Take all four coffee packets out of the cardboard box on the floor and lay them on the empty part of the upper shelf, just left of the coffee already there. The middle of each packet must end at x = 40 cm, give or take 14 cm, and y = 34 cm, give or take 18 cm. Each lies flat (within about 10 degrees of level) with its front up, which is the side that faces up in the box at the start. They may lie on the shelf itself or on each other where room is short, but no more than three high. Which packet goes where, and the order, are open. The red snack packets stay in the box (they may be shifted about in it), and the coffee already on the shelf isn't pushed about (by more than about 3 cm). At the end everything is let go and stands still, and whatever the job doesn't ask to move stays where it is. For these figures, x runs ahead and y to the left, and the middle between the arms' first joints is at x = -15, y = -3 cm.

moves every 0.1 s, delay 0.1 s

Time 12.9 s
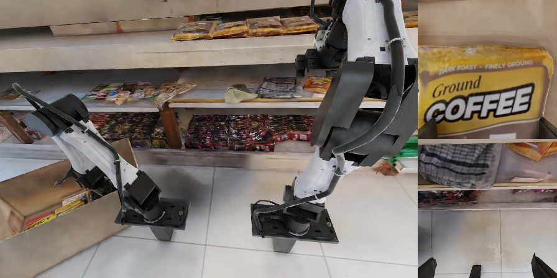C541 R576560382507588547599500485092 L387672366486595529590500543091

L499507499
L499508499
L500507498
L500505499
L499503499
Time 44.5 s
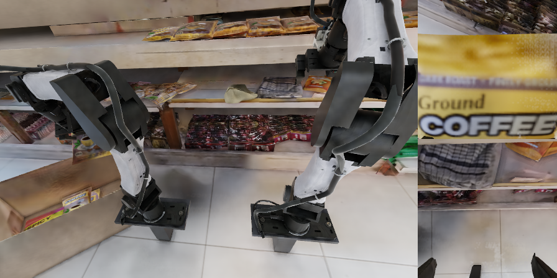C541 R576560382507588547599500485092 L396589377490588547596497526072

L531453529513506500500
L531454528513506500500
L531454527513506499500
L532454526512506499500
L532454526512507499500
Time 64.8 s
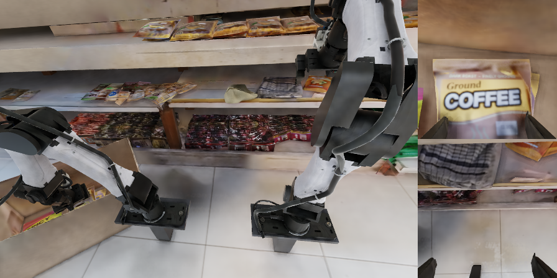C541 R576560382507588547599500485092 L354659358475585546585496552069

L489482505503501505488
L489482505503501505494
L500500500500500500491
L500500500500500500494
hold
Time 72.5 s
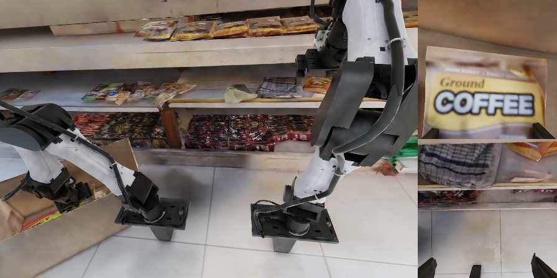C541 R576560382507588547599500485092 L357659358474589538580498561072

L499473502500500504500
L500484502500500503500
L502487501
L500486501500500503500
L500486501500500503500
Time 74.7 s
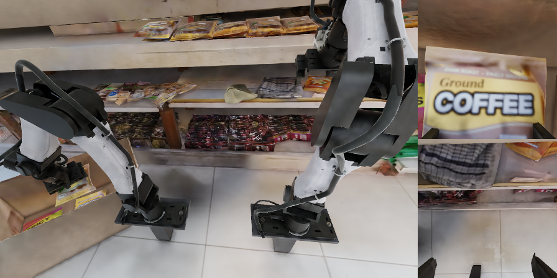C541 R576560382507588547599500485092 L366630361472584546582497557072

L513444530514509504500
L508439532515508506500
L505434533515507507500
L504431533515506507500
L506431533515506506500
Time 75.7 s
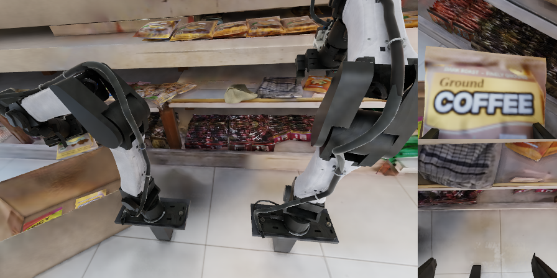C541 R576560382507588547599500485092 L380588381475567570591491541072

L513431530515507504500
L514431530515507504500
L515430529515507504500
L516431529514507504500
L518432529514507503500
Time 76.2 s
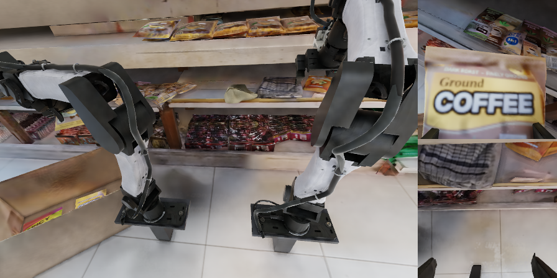C541 R576560382507588547599500485092 L386565392478554581594490532072

L518433529514507503500
L519434529513507503500
L518435530513507503500
L517438531512507503500
L514443533511507502500
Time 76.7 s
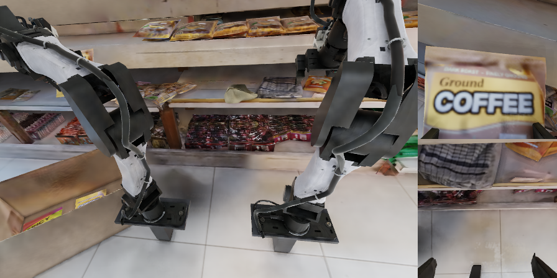C541 R576560382507588547599500485092 L395540402483539591597492522072

L512447535511506501500
L511449536511505502500
L511448537511504503500
L510448538511504504500
L509450540512504504500
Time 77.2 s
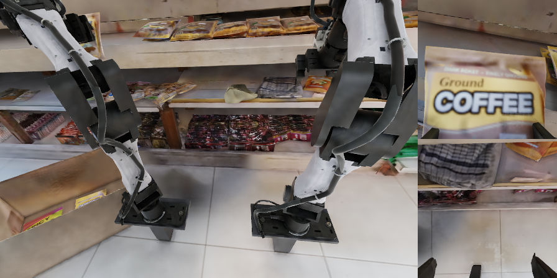C541 R576560382507588547599500485092 L405520415493525596599493509072

L508457545511503504500
L509463549510503504500
L506474550508502503500
L502482549507501503500
L498488542505500503500
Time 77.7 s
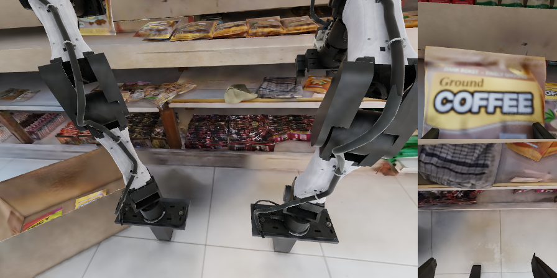C541 R576560382507588547599500485092 L414505432502512599600497498072

L497494542504499503500
L497497545504499503500
L496498538504499503500
L494507535500498502500
L493513532498498502500
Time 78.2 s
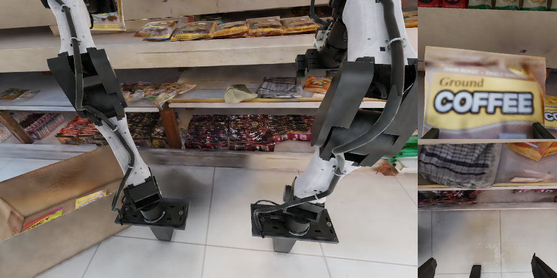C541 R576560382507588547599500485092 L417505447505511599600498495072

L494521526494498503500
L493531520490498503500
L492535516488498504500
L492532515489498505500
L493519513494499506500
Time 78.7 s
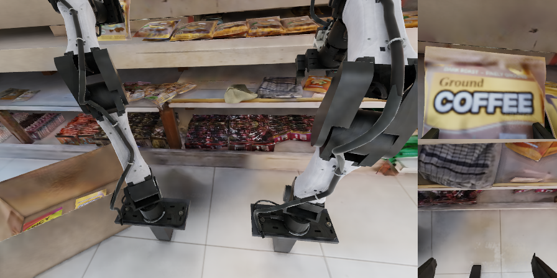C541 R576560382507588547599500485092 L417518453505526597600495496072

L493516515495499506500
L494515515495499505500
L494515516496500505500
L494515517497500505500
L493513517498500504500
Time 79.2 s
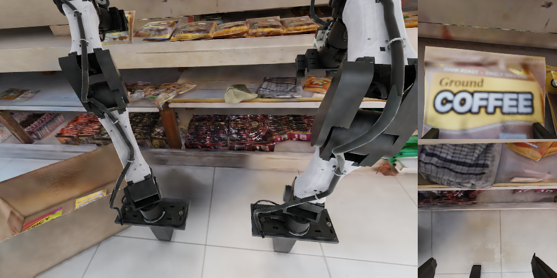C541 R576560382507588547599500485092 L417526455504536593600497497072

L494511516498500504500
L495509515499500504500
L495509514499500504500
L495511515498500503500
L495514516498500503500
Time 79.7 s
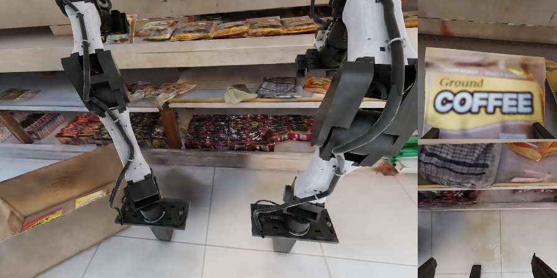C541 R576560382507588547599500485092 L416528457504538592600498497072

L494516517498500503500
L495516516498500503500
L494516516498500502500
L494516516498500502500
L495515516
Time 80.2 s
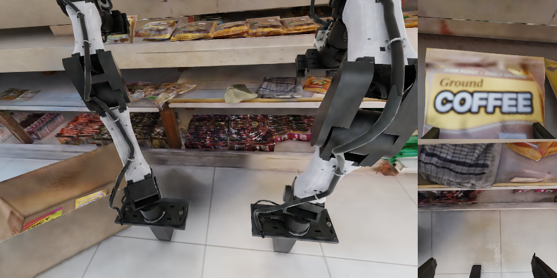C541 R576560382507588547599500485092 L416528457503539592600499497072

L495515516
L495514515
L495512512
L497507508
L498503504
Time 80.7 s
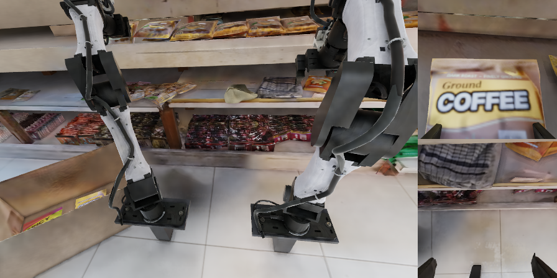C541 R576560382507588547599500485092 L416531460503540592600500497072

L498502503
L498501501
L498501501
hold
hold
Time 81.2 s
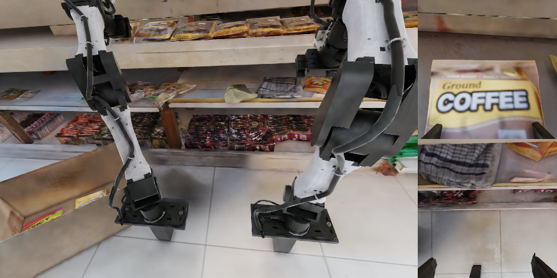C541 R576560382507588547599500485092 L416532461503540592600500496072

L499500500500500500520
L499500500500500500520
L500499498500500500511
L500495497
L500491496503499500500
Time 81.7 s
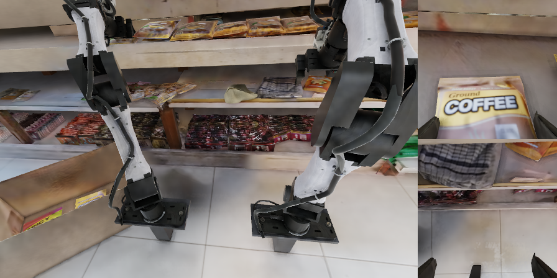C541 R576560382507588547599500485092 L415533462503540591600501496091

L500487495504499500500
L501481492507499499500
L501476487508500498500
L502466475511500497500
L505455466513500497500
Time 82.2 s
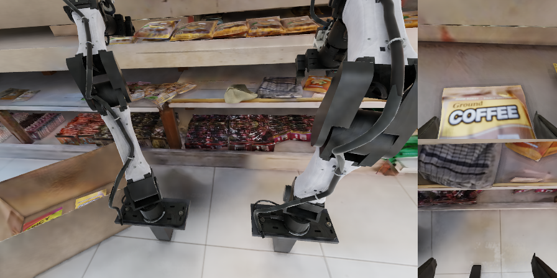C541 R576560382507588547599500485092 L415529463502533594600503497091

L502457454511500496500
L501463449508501496500
L501476457505501495500
L499488459502501495500
L497498458499501494500
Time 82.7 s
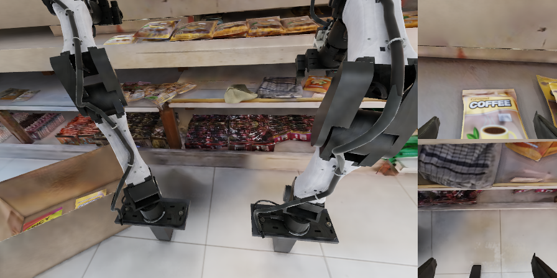C541 R576560382507588547599500485092 L412515449500521598600503500091

L495500459498501494500
L495502456497500493500
L496506455496500493500
L496509457496500493500
L496513458496500494500
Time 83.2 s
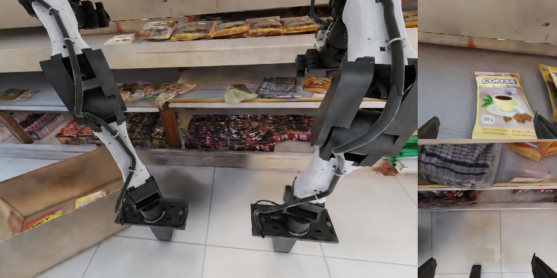C541 R576560382507588547599500485092 L406516434497525597600497504091

L496518459495500494500
L497519462495500495500
L497522465495500496500
L497527467494500496500
L498528470494500496500
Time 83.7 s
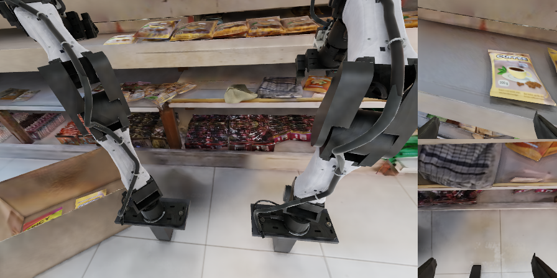C541 R576560382507588547599500485092 L399524420493532594599492510091

L498531473494500497500
L497534475494501497500
L498534476494501497500
L498536477493501497500
L499537478493501497500
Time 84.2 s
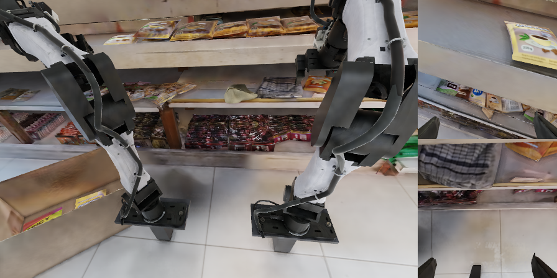C541 R576560382507588547599500485092 L393537411491542590598489515091

L499534479494500498500
L499535480494500498500
L499537479494500498500
L499535480494500498500
L498536480494500498500
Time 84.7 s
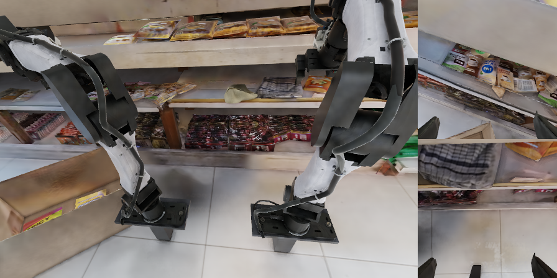C541 R576560382507588547599500485092 L389553405490551585597488519091

L497537480494500499500
L497536480494500499500
L496537480494499499500
L494537480494499500500
L494538481494498499500
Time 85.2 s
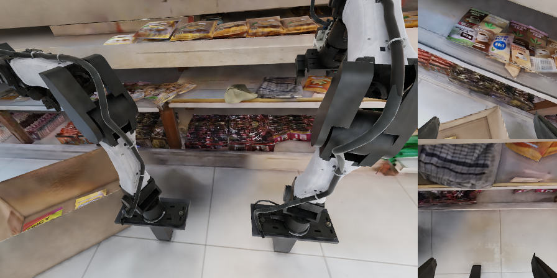C541 R576560382507588547599500485092 L385567398489559580597488522091

L494539481493498499500
L493542480493498498500
L493543481492498498500
L493546481492499497500
L493548480492499497500
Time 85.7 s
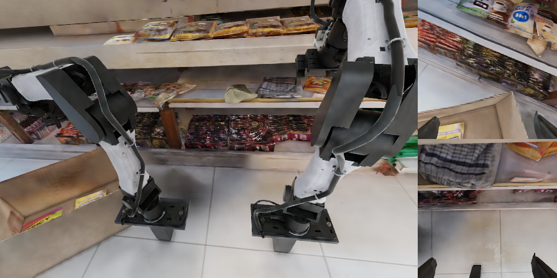C541 R576560382507588547599500485092 L380581392487566574596490526091

L493545480492498497500
L494546480492498497500
L495546480492498497500
L496545480493498496500
L496546479492498496500
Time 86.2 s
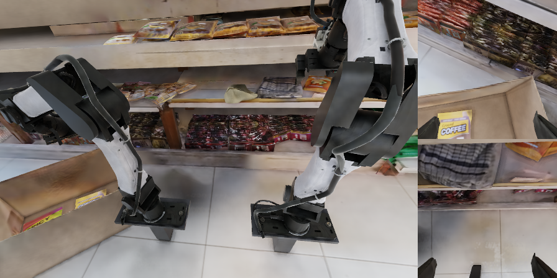C541 R576560382507588547599500485092 L375596385485573567595492529091

L496546478492499496500
L498545479493499496500
L499546478493499496500
L499546478493498496500
L500544478493498496500
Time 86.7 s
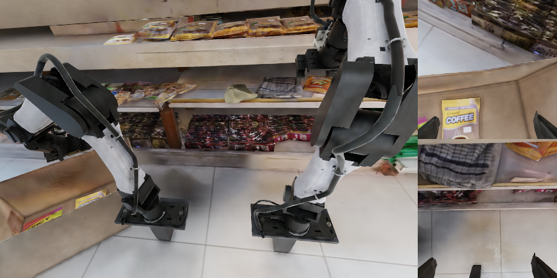C541 R576560382507588547599500485092 L370612378485579560594494532091

L501545478492498496500
L501546477492498496500
L502544478493498496500
L502545477492498496500
L502545476492498496500
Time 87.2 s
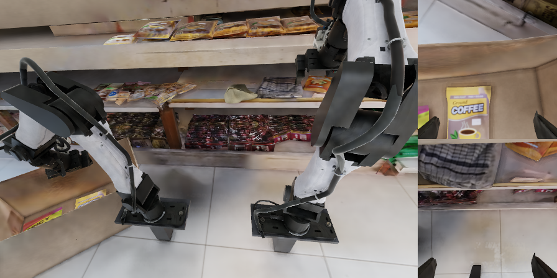C541 R576560382507588547599500485092 L366627371483584552593497536091

L503543477493498496500
L505544476493498495500
L505545476493498496500
L506543477493498496500
L508542479494498495500
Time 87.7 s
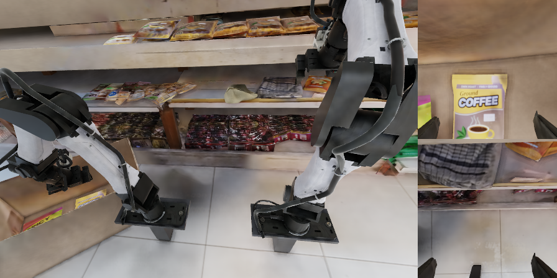C541 R576560382507588547599500485092 L362642364482588544592500538091

L509537482495499496500
L509533485496499496500
L511528487496499496500
L512521490498499496500
L512518492498499496500
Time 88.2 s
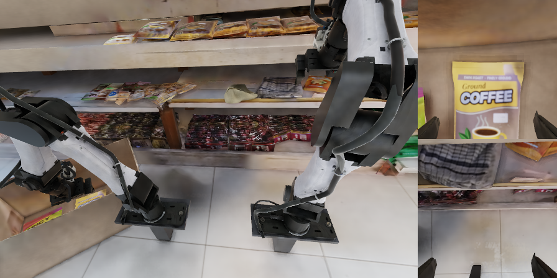C541 R576560382507588547599500485092 L360654359482591538592502539091

L512517493499499496500
L513518494499499496500
L513517494500499496500
L513516494500499496500
L514516493500499495500
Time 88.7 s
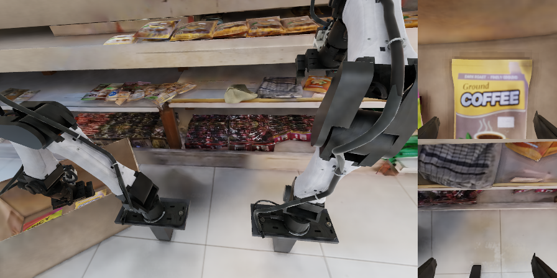C541 R576560382507588547599500485092 L359658358481591537592504539091

L514516494499499495500
L513512495500499496500
L512509496500499496500
L512506496500499496500
L512506496500499496500
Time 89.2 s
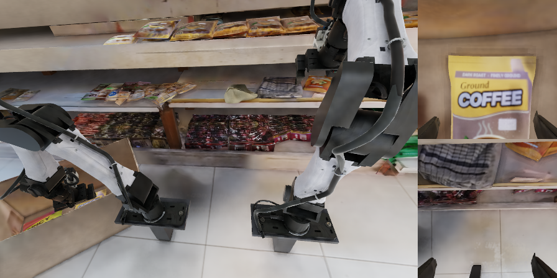C541 R576560382507588547599500485092 L359661357482592536592503539091

L512506496500499496500
L512506496500499496500
L512506497500499496500
L509505498
L506502499
L503501500
L502500500
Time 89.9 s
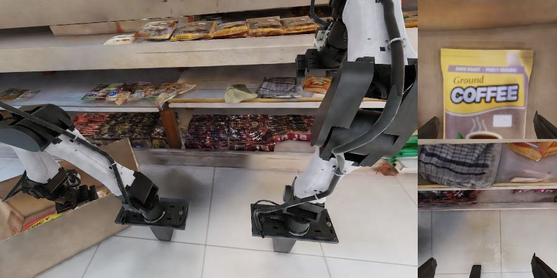C541 R576560382507588547599500485092 L362663356484592535592501540091

hold
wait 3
L499502498501502501500
L498504495501505501500
L499506495501504500500
L498507499501504501500
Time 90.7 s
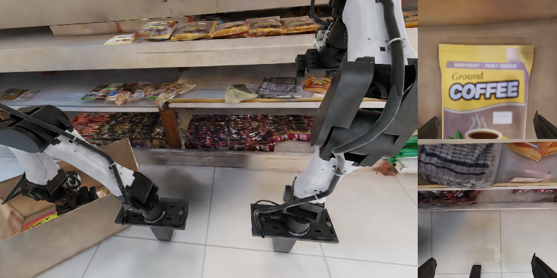C541 R576560382507588547599500485092 L362664354485592535592500539091

L495505502501503502500
L494504503501502502500
L493508504501502503500
L491512504501501503500
L493510504501501503500
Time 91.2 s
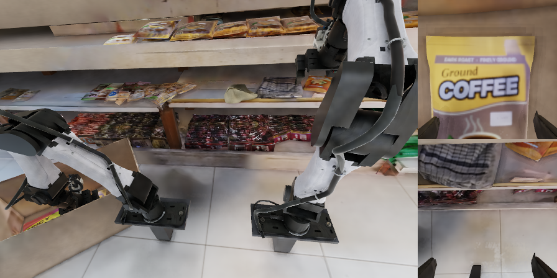C541 R576560382507588547599500485092 L364668354487593535593498538091

L493509504
L492507505501501503500
L494509504
L494507504
L494506504
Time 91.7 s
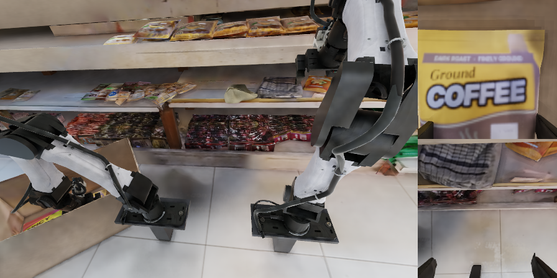C541 R576560382507588547599500485092 L364673353487593535593499538091

L494506504
L494508504
L494506504
L494504504
L494503504
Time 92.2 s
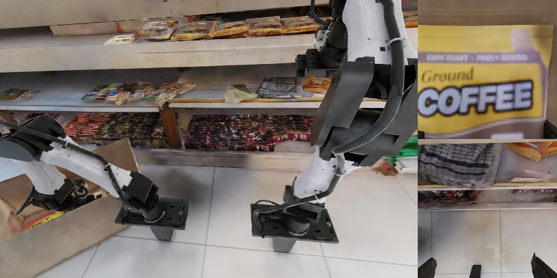C541 R576560382507588547599500485092 L364675353487593535593499537091

L494502504
L494501504
L494501504
L494501504
L494501504
L494500504
L495498504
